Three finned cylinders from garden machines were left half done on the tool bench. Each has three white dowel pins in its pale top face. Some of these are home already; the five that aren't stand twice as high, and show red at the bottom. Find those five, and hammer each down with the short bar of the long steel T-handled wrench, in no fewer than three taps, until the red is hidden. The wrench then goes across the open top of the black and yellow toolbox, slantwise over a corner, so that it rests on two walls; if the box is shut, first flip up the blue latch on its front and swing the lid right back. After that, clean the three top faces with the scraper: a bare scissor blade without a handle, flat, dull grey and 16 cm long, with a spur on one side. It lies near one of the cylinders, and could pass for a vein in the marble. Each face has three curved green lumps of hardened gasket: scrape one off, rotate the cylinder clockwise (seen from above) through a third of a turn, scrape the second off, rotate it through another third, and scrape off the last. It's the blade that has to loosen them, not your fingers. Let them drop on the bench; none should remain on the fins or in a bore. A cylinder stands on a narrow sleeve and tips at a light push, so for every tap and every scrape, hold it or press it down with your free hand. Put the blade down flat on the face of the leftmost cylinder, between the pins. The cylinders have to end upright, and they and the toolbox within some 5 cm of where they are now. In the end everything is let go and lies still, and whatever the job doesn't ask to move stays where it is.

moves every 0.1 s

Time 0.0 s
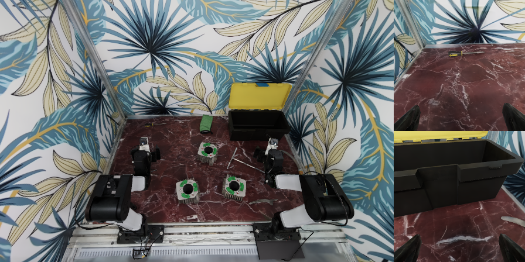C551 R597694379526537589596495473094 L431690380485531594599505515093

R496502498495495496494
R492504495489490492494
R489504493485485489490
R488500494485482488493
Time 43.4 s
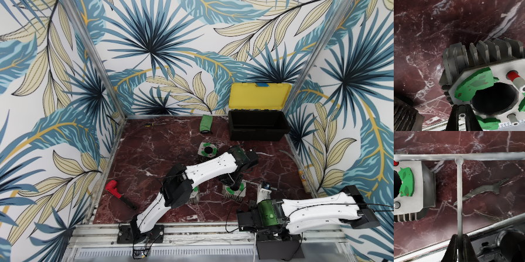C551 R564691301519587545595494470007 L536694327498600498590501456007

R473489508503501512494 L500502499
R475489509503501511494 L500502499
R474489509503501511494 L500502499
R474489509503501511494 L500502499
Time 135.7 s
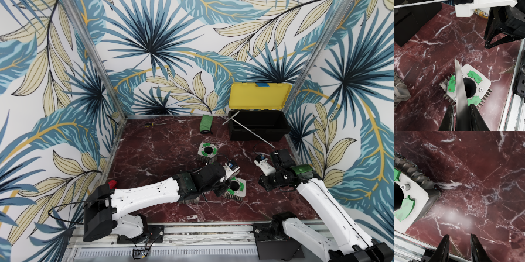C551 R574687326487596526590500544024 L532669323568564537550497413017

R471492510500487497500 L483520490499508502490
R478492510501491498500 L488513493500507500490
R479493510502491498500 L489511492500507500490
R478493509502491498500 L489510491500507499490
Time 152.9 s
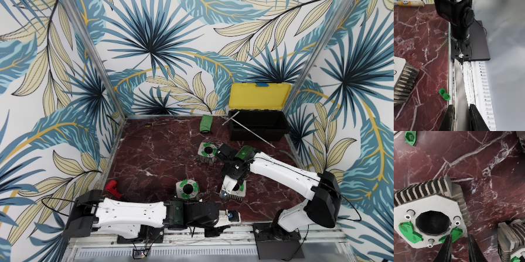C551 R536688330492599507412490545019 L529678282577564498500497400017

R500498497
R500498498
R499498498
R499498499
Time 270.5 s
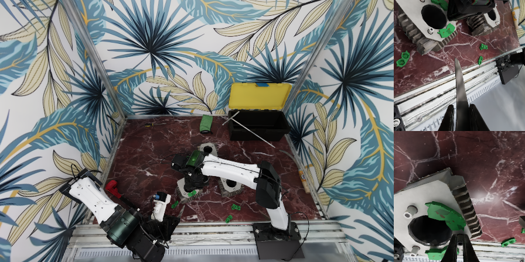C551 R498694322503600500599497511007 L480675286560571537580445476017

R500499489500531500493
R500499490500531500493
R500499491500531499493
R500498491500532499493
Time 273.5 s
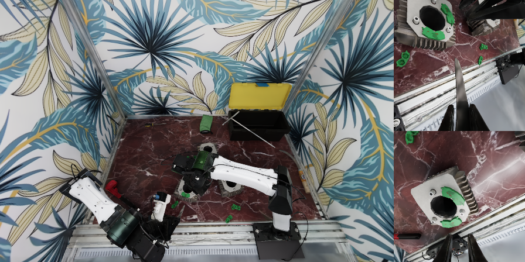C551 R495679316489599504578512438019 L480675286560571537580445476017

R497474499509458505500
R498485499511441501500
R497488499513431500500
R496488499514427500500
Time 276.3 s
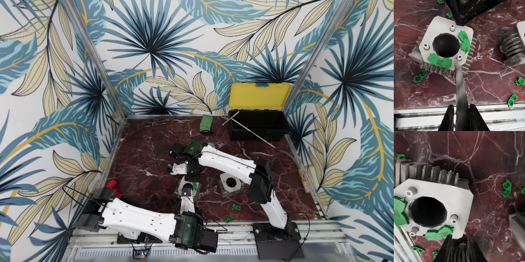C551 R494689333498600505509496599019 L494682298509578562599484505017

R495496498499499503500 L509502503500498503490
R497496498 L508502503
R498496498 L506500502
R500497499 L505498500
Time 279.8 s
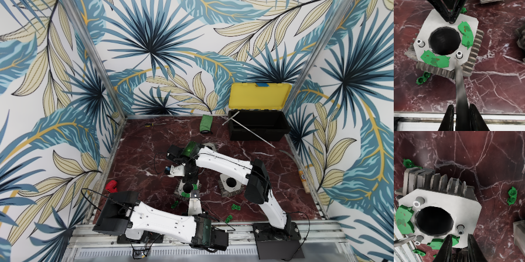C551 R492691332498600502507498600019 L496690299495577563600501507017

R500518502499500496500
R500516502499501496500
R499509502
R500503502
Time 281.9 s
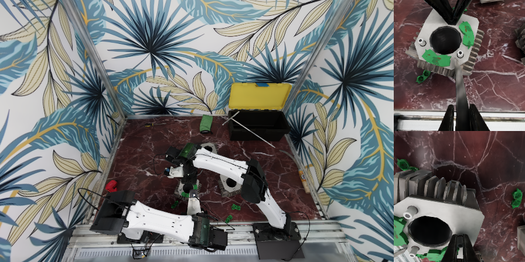C551 R491695332500600501508499600007 L495689299497579562600499507017

R501502499499499500493 L477501505501500498490
R501503499 L475501505502501497490
R501503499 L474501503502502498490
R501503499 L476500502502503497490
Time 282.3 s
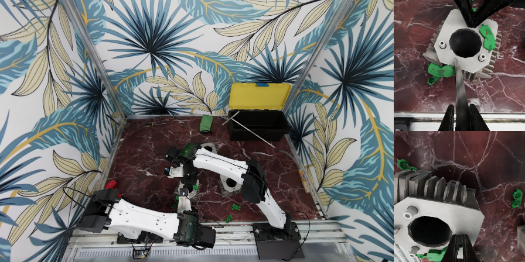C551 R491695332500600501508499600007 L487689300500579561600495508017

R501503499 L478500501501503496490
R501503498 L478500501501504495490
R500502498 L478500499501505492490
R500503498 L477500498501506491490
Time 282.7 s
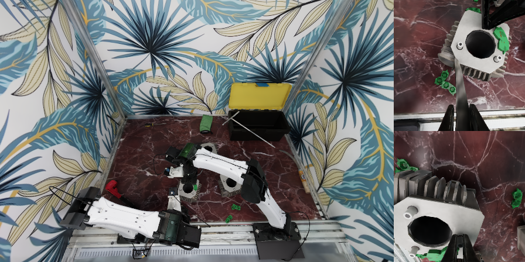C551 R491695332500600501508499600007 L479689300509580560599485505017

R501502499 L485493499500505487490
R501503499 L493486501499502484490
R501503499 L500481501499502482490
R500503498 L501481499499503481490
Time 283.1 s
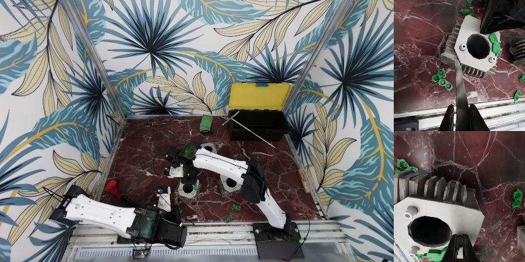C551 R491695332500600501508499600007 L476683299527578556594465503017

R500503498499499499514 L506484490499509485490
R500503498499499500513 L510487483500514488490
R501502499500499500511 L513489477500518491490
R501502500 L514489474500519491490
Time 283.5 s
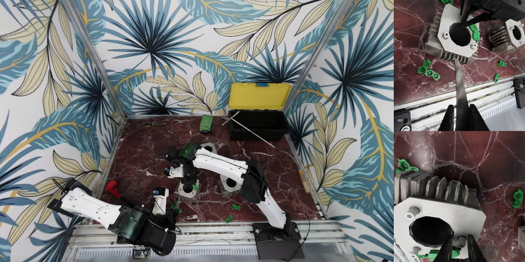C551 R491695332500600501508499600019 L478679293546575547588453491017

R501502499 L512487473499519490490
R502502500 L511487474499518490490
R502502500 L509488483500512492490
R502496500500499500500 L508490492501505494490
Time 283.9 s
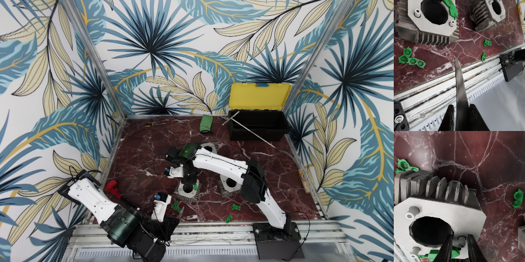C551 R491695332500600501508499600019 L479677285558574534581447476017

R502491499501499501500 L507492498502501495490
R501487500502499503500 L507492500502500495490
R501485500502499504500 L507492500502500495490
R501482500502500504500 L507492501502499495490
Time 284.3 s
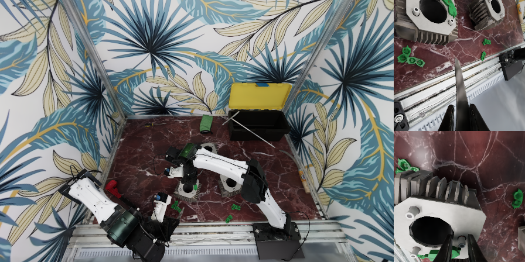C551 R491695332500600501508499600019 L479677285559573534581447475017

R501479500503499505500 L507492501502499495490
R501476500503499505500 L506492501501499496490
R501474501503500506500 L506494500501500496490
R501473501503500506500 L505495499
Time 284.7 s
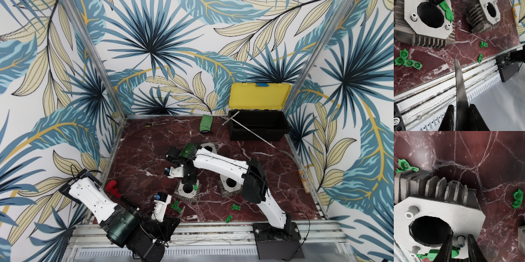C551 R491695332500600501508499600019 L480676285561571535579444475017

R501473501503499506500 L503497499
R501473500503499506500 L502499499
R501473500503499506500
R501474500503499506500
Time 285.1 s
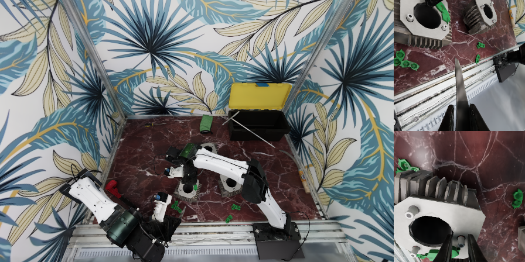C551 R491695332500600501508499600019 L481675285562570535578443475017

R501473500503499506500
R499474500503499506500
R499478500503499505500
R499487500502499503500
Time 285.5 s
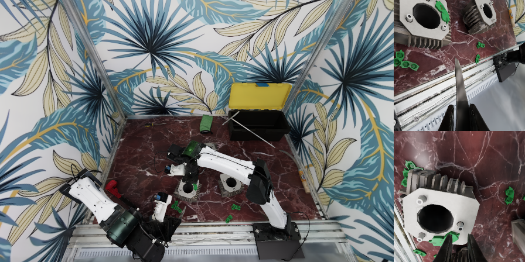C551 R492689332495600504508496600019 L481675285562570535578443474017

R499496500
hold
R499502500
R499502500
R499502500
R499502500
R499502500
R499502500
R499502500
R499502500
R499502500
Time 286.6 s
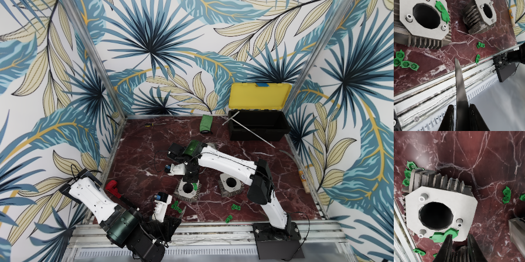C551 R492688332494600505507496600019 L481675285562570535578443474017

R499503500
R500503500
R500503500
R500503500
R500503500
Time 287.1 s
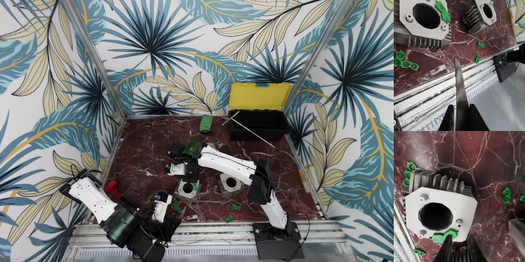C551 R491688332494600505507496600019 L481675285562570535578443474017

R500502500
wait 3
R500505500499501499500
R501509501499501498500
R501510501
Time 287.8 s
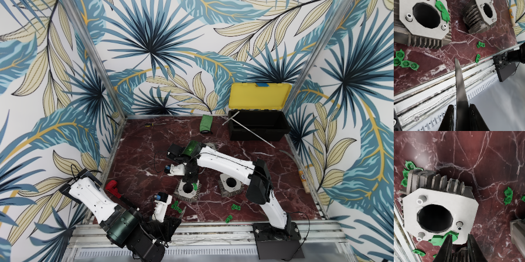C551 R491689332496600504507497600019 L481675285562570535578443474017

R501510501498501498500
R501509501498501498500
R501510501498501497500
R501510501499501497500
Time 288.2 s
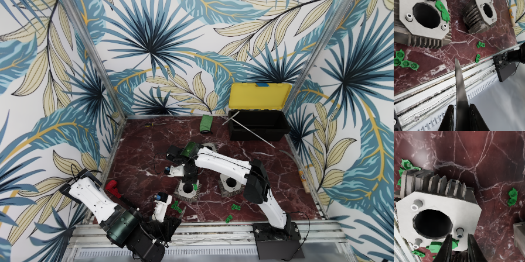C551 R491692332498600503507498600019 L481675285562570535578443474017

R501508501
R502505501
R502504501
R502504501
R502504501
R502504500
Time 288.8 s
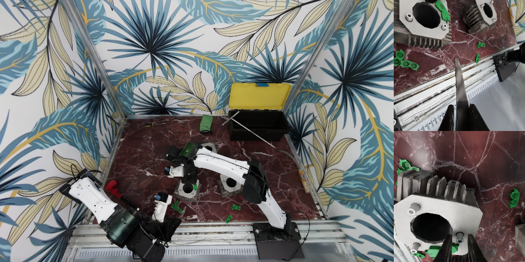C551 R491694332499600502507498600019 L481675285562570535578443474017

R502504500
R502503500
R501501501
hold
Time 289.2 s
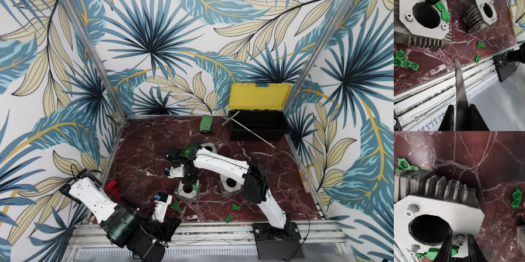C551 R491695332500600502507498600019 L481675285562570535578443474017

hold
hold
R500500500499500500480
R500500500499500500480
R500499500499500500493
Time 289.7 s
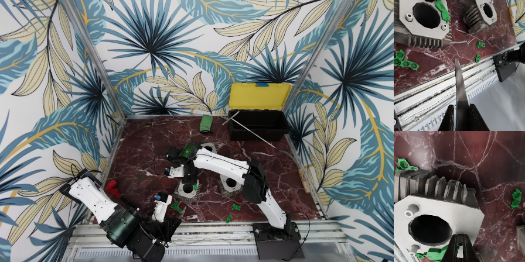C551 R491695332500600502507498600007 L481675285562570535578443474017

R500500499500500500493
R500499499500500499493
R499499502501507501493
R497499504502514503493
R498499503502520504493
R499499502502524504493
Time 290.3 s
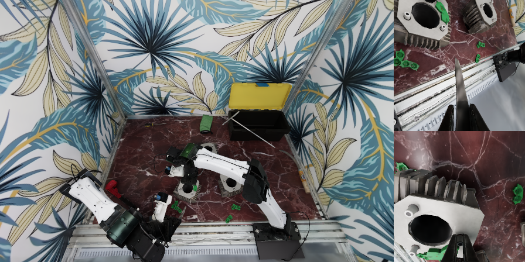C551 R492695331500600502517498598007 L481675285562570535578443474017

R501499501502527503493
R502499499501529503493
R503499498501530503493
R504499498501531503493
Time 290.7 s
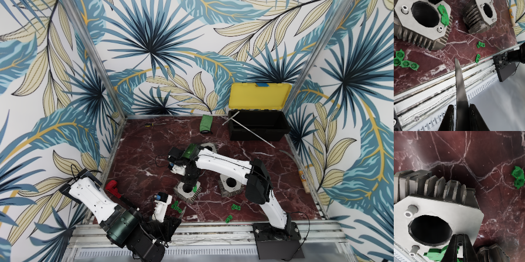C551 R494695331500600502541498591007 L481675285562570535578443474017

R503499497501531503493
R503499496501532503493
R503499496501532503493
R503499494501531502493
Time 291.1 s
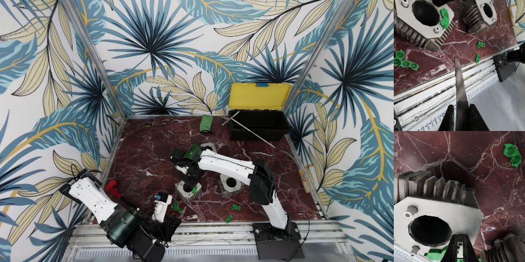C551 R496695329501600502565498576007 L481675285562570535578443474017

R502499493501531502493
R502499491501531502493
R503499490501531501493
R503499490501530501493
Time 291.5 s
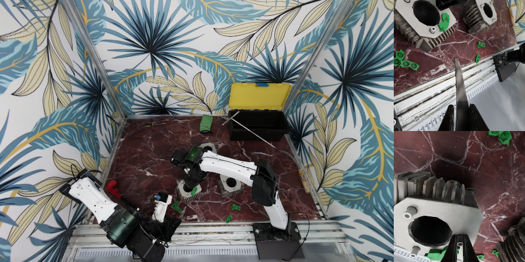C551 R497695327502600501583498555007 L481675285562570535578443474017

R502499490500530501493
R503499490501530501493
R503499490501531500493
R503499490501531500493
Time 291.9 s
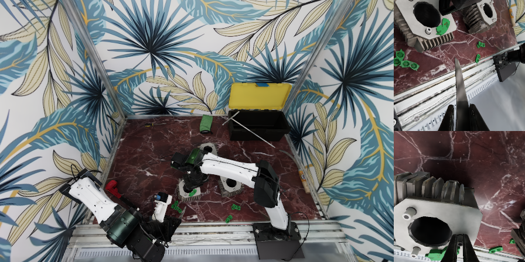C551 R497695324502600500595498531007 L481675285562570535578444474017

R503499491501531500493
R504499491501531499493
R504499492501531499493
R504499492501531498493
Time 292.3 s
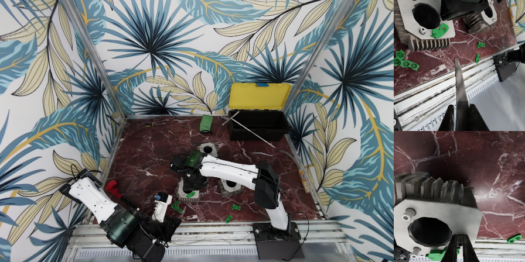C551 R497695321502600499600498505007 L481675285562570535578444474017

R505499492501531498493
R505499493501531498493
R505498493501532497493
R506498494501532497493
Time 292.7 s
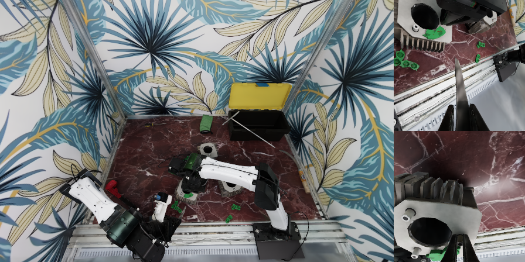C551 R495695318502600498598498478007 L481675285562570535578444474017

R506498494501532496493
R507498494501531496493
R507498494501530495493
R507498494501530495493
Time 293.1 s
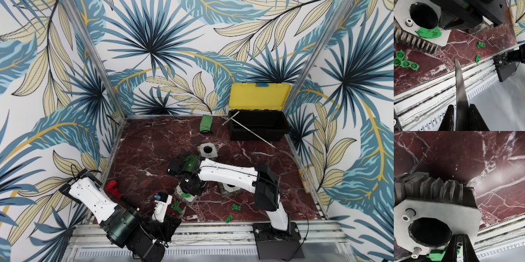C551 R493695316501600498588498452007 L481675285562570535578444474017

R507498496501524495493
R506498497501519495493
R507498498501510496493
R507499499501503496493
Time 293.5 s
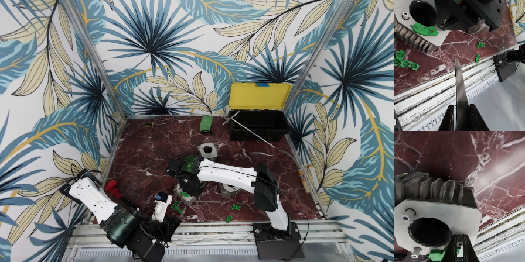C551 R492695316500600498579498438007 L481675285562570535578444474017

R508499499501500496514
R508499499501500496513
R508499499501500496511
R506499500502500497500
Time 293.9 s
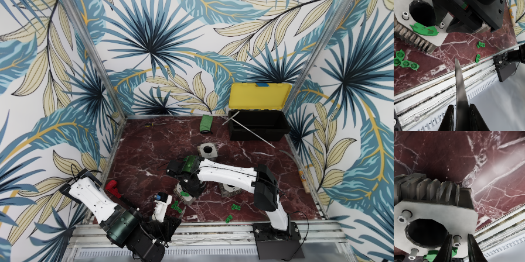C551 R493695316502600497579497438019 L481675285562570535578444474017

R505499500
R503499500
R502499499
R501499499
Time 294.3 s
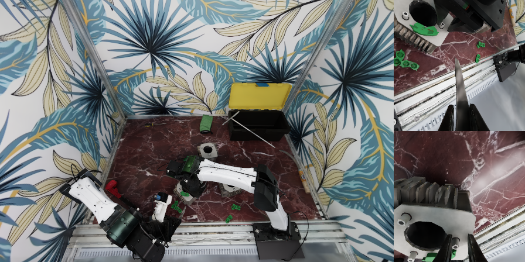C551 R494695316504600499578497438019 L481675285562570535578444474017

R501499498
R501499499
R501486499501500504500
R500473499502500507500
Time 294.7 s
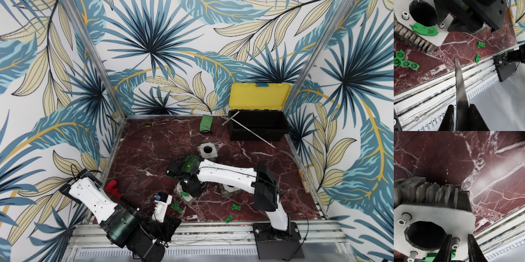C551 R494694316504600500578497438019 L481675285562570535578444474017

R500459499503500511500 L505497504502494505490
R500447499505500515500 L510493508505489510490
R499445501505499516500 L516494512506486514490
R498449503505497515500 L518497513506485514490
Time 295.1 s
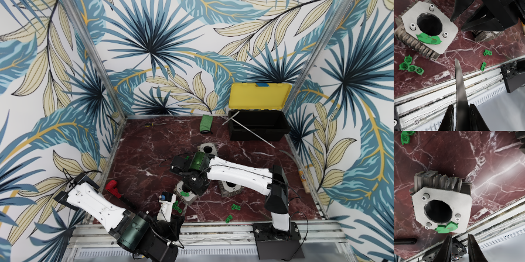C551 R495682316492600504578508438019 L485674288548574546587454482017

R495476513503491508500 L517502515504485514490
R492497522502484502500 L518504515504486514490
R491512528501480498496 L516508516503487514490
R491521529500480495500 L514511515502489513490
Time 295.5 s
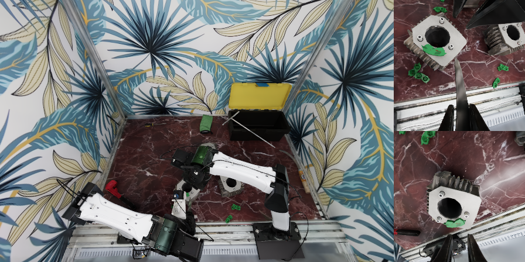C551 R494678320490599506583512446018 L491676292528577557595470494017

R492521523499481495500 L511509513501491510490
R493515518499483497500 L509508511501493508490
R494508514499486499500 L507508509501494506490
R494506513499488500500 L505508508500495505490
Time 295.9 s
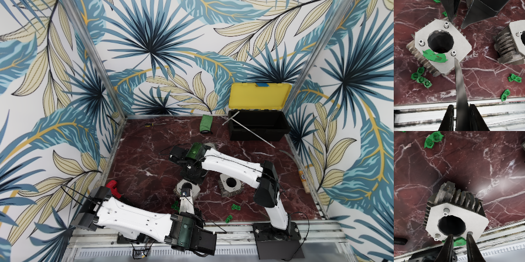C551 R493685326496600504592505460016 L494680297513579561598481504017

R494506511499490501500 L505507507500496504490
R494507510499492501500 L505505506500497503490
R495507511499493501500 L504505505500497503490
R494506511499493501500 L504505505500497503490
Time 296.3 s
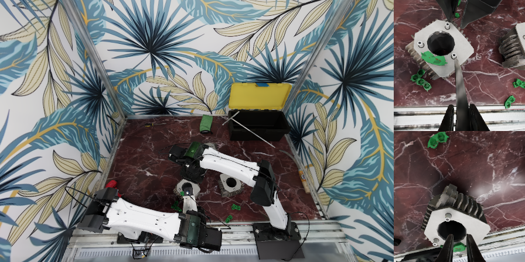C551 R493687328498600503594503467016 L496682299508579561598484508017

R493506511499493501500 L504505505500497503490
R494505509499495501500 L502503504500498502490
R495503506499496501500 L501501502
R496502505499498502500
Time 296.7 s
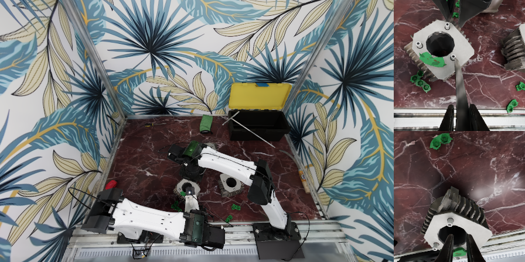C551 R492688329499600503595502470016 L497683300505579562599486510017

R496501505499498502500
R495501505499499503500
R495501505499499503500
R495501504
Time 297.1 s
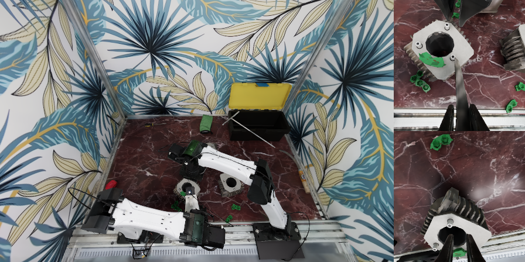C551 R493688330499600502596502471016 L497683300505579562599486510017

R495501503
R495501501
R496500501
R498500500
